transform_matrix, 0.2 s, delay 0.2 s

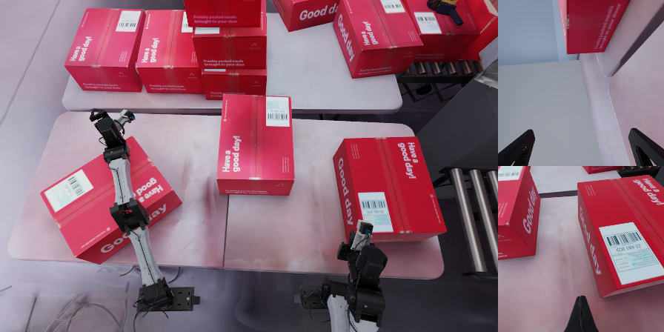R 182 -345 287, 82 -16 -55, -20 -98 -1, 0. L 686 603 214, 76 61 -22, -19 -12 -98, 94. Camera -17 0 1248, 42 -1 -91, -1 -100 1
right matrix: 0.540 -0.197 0.819 0.182 -0.116 -0.980 -0.159 -0.345 0.834 -0.009 -0.552 0.287; gripper: 0.000
left matrix: 0.625 -0.185 0.758 0.686 -0.780 -0.120 0.614 0.603 -0.023 -0.975 -0.220 0.214; gripper: 0.094

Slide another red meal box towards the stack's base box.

right matrix: 0.539 -0.197 0.819 0.182 -0.116 -0.980 -0.159 -0.345 0.834 -0.009 -0.552 0.287
left matrix: 0.624 -0.158 0.765 0.681 -0.781 -0.112 0.614 0.598 -0.011 -0.981 -0.194 0.194; gripper: 0.095
